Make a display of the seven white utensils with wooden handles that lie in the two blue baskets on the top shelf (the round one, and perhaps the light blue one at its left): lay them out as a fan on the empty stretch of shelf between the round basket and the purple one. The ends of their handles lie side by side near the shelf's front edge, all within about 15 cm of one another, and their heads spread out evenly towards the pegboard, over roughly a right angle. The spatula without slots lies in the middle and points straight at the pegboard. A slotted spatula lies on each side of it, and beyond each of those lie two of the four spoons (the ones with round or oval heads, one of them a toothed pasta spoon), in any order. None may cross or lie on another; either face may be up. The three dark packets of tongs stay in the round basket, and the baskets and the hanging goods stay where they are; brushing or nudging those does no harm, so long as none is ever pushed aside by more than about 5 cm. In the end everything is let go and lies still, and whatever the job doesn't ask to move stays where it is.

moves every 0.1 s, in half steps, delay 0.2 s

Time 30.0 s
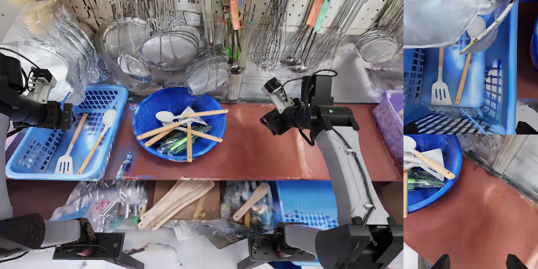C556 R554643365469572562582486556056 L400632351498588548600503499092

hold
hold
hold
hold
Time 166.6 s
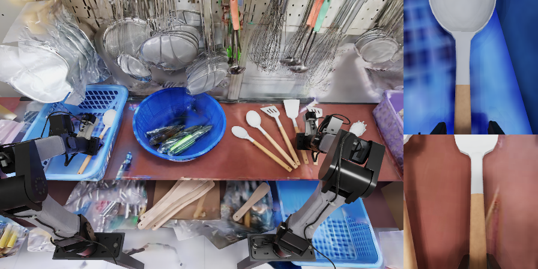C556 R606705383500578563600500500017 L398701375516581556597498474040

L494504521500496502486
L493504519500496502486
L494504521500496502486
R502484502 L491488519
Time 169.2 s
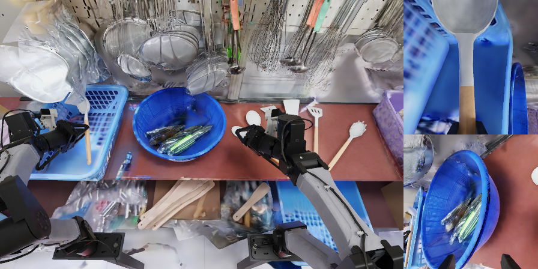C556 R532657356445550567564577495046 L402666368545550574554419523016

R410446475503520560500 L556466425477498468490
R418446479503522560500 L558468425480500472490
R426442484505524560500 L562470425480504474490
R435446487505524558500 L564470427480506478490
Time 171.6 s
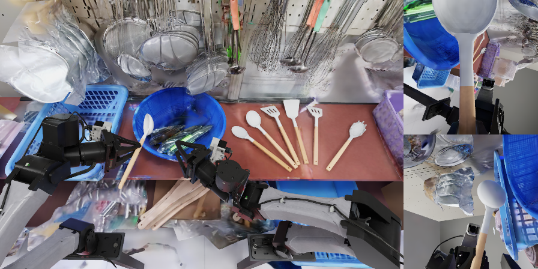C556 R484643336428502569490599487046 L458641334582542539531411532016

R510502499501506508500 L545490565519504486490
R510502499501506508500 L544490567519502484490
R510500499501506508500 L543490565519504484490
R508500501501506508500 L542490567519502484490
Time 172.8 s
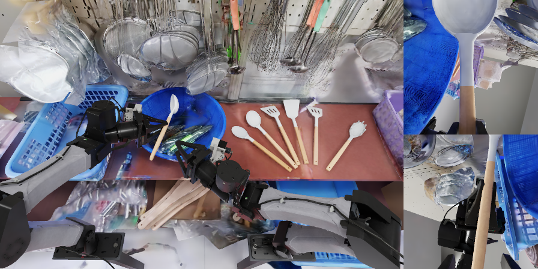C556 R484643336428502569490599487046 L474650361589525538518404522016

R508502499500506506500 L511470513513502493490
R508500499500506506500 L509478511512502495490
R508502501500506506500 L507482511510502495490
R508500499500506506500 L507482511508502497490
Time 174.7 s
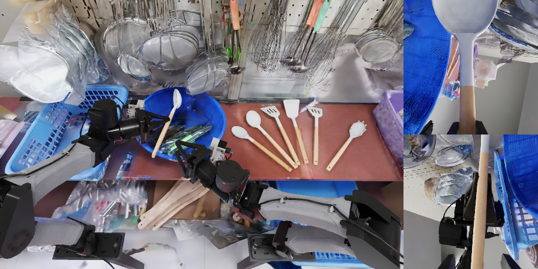C556 R484643336428502569490599487046 L476648363590520538514402516016

R508500501500506506500 L503488508
R508500499500506506500 L502488506
R508500501500506506500 L502490504
R508502499500506506500 L502494502
R508502499500506506500
R508502499498506506500
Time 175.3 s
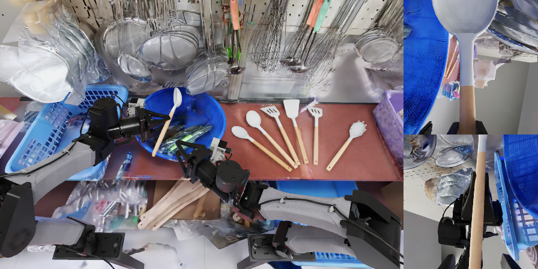C556 R484643336428502570490599487046 L476647364590519538514402515016

R506502500498504506500
R506500500498504506500
R506500500500504506500
R506500500500504506500
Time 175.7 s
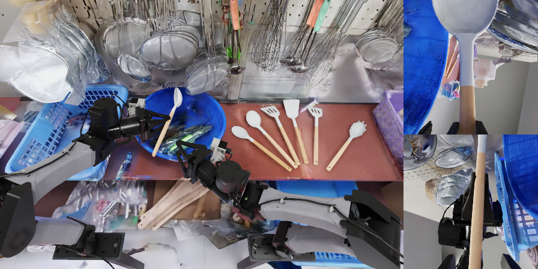C556 R484643337429502570489599487046 L476647364590519538514402515016

R506500500500504506500
R506502500500504504500
R506502500500504504500
R504502500
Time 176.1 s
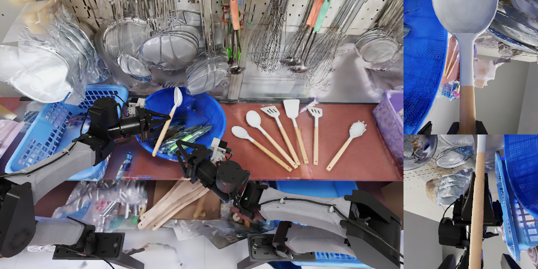C556 R484643337429501570489598487046 L477647364590519538514402515016

hold
hold
R504502500
R504502500
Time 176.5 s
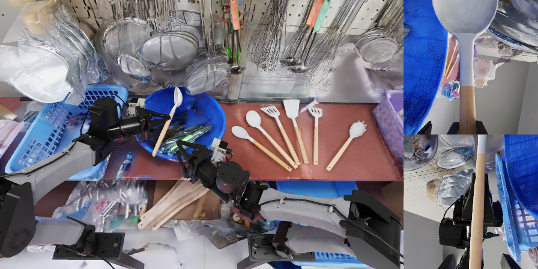C556 R484643337429501571488598487046 L477647364590519538514402515016

hold
hold
hold
R493502513497502506500
R484504525495502510500
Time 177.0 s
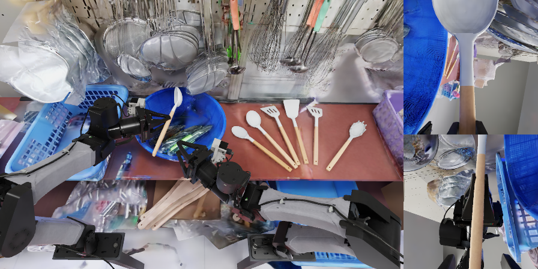C556 R485643337430500571488598487046 L477647364590519538514402515016

R466504549493504517500
R453492568494504525500
R452468572496502528500
R455448564502500530500
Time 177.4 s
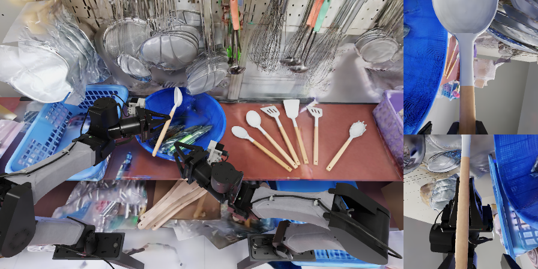C556 R481649340431504572488598483046 L477647364590519538514402515016

R460438547506498526500
R461446541505496518500
R472458530505496512500
R479462518505494510500 L502502496
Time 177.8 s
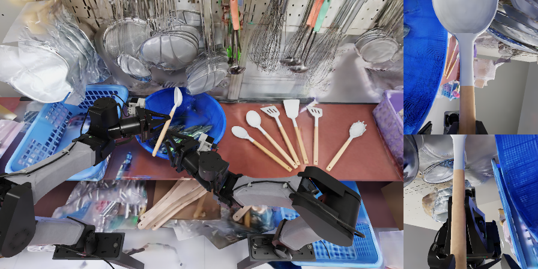C556 R475649349433500574479596481046 L476647364590519539514402515016

R483466507505492508500 L505504490500508500490
R482468505505492508500 L507504487500508500490
R482468505505492508500 L507504487500508500490
R484468505505492508500 L505502488500508500490
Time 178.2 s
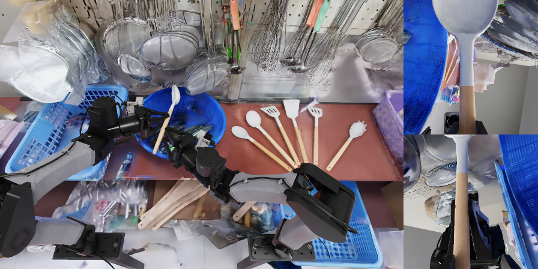C556 R474648352434499575477595481046 L476646366589519542514402515016

R484468505504494506500 L505502490500508500490
R484470505504494506500 L505502490500506500490
R487474507504494506500 L503502492
R489478507504496504500 L502502494
R489476507504496504500 L500502496
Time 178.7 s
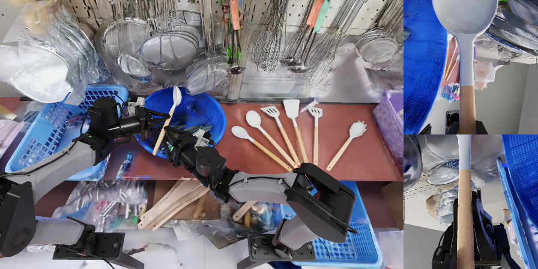C556 R473647352433498574476595481046 L476646365590519540514402515016

R491476507504496504500 L498502496
R491474507504496506500 L498502496
R491474507504496506500 L498502496
R491474507504496506500 L498502496
R491476507504496504500 L498502496
R491476507504496504500 L498502496
R493478507 L498502496
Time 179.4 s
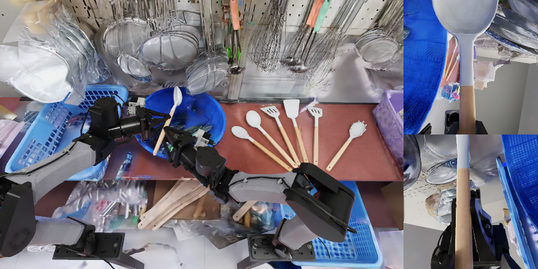C556 R473647351432498574477595481046 L477646364590519539514402515016

R495484506
R497484506
R497484506
R497484508
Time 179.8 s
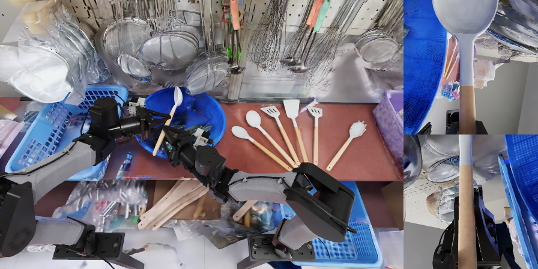C556 R472646351432497573476595481046 L477646364590518539514402515016

R497484508
R497484506
R497484508
R497484508
R497484508
R497484508
R497484508502500502492
R497488508502500502492
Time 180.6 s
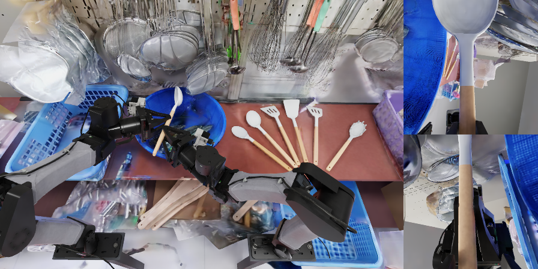C556 R472646351432497573476595481046 L477646364590518539514402514016

R498496506500500500490
R498500504500500498494
R500500504500500500465
R498500504500500498468
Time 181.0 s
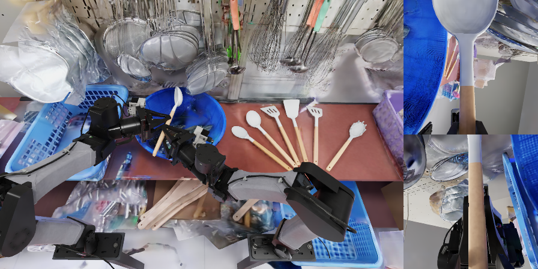C556 R472644352432495573475595482036 L477647364590519539514402514016

R500496504500500500484
R500498504500500500484
R500498504500500500484
R500498504
R500498504
R500496504
R500498504
R500498504
R500498504
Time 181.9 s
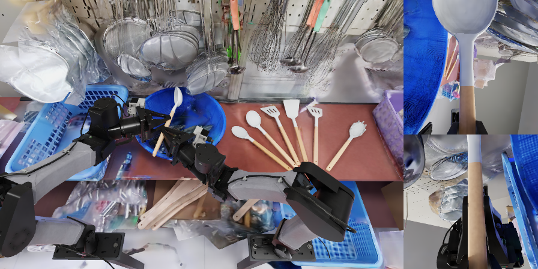C556 R472644352431496572475595482017 L477647364590519539514402514016

hold
R502498504
R502498504
R502498504
R502498504
R502498504
hold
L500500500500502500532
L500500500500502500532
L502500500498502500524
R498496496
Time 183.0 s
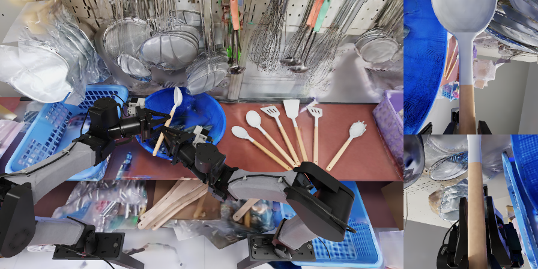C556 R472644353431496572475595482017 L477646364590518538514402514034

R498496494 L500504504
R498496494 L500504504
R498496494 L486502501
R498496494 L472500496
R498496494 L470500496
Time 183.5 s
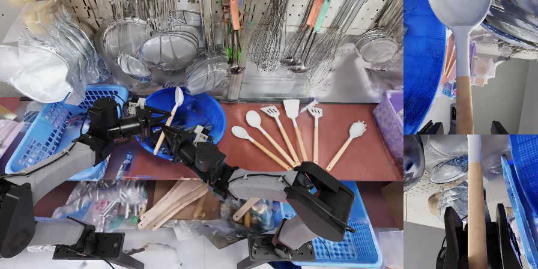C556 R472644353432497573476595481017 L477646363591518537514402513046

R498496494 L474510498494496500500
R500498478500498496490 L459516489490498503500
R505502461495498490490 L438516483488498503500
R511504439493498485490 L432508473491496507500
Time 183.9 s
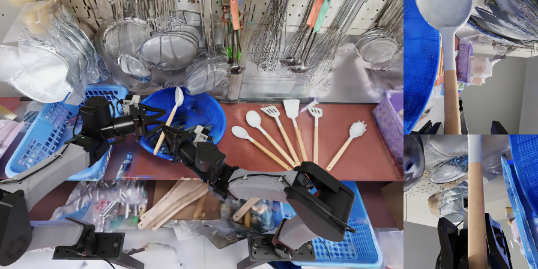C556 R472644353432497573476595481017 L474642362591515538513401509046

R518502422491498483490 L443506461493496511500
R528506425490500479490 L460516451491496515500
R537526435490502473490 L466526451489494517500
R540540447489502467490 L468532454488492519506
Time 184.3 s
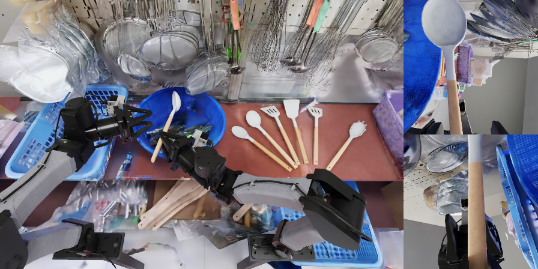C556 R471642345429501570480596478017 L463638358590516541515401505046

R542546452489502465490 L467536461486490521506
R545540458491504463490 L465536469486488523506
R549536460493504464490 L462534475488486525500
R552526468497504464490 L460526481490486527500
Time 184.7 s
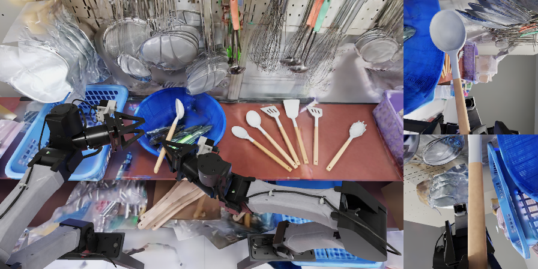C556 R474641337428509569488596475017 L460636350589519542520402502051

R554516474499504464490 L459516485494486529500
R557508481501504464490 L457508489498486530506
R559500485503502464490 L455510492499488532507
R566492493505502463490 L451512494499490536508
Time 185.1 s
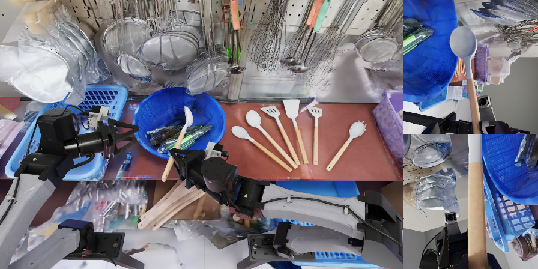C556 R481643332431523569502596471017 L455639344584530545532405502055

R572494498507504463490 L450514496497492538500
R581496507507504459490 L448516496497492542506
R589500515509506457490 L446520498498494544505
R600504524506506453490 L438524499496494546508
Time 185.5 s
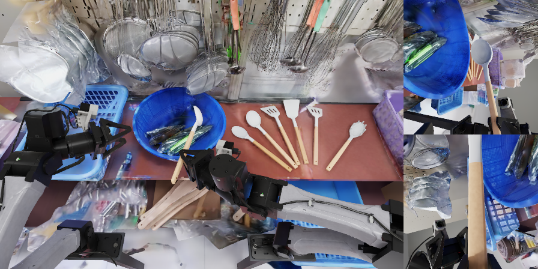C556 R489641330434531569515595472017 L448637342577539550546411497065

R606508525506502451490 L432524500494494549506
R621520530502502448490 L426520500494496553509
R629530532499500444490 L422518498495498557506
R631544529495498444490 L414518501495500559500
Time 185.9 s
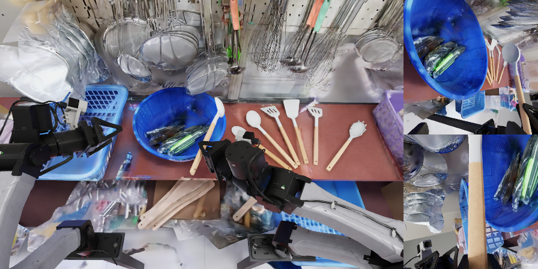C556 R501639335444538573527592473017 L441636342568549554561421494073

R627552526491494445490 L410518499493502561500
R618562522488490449490 L408518501491504561500
R612562521488488451490 L408516501489504561500
R606562519486486455490 L410516503489504557500
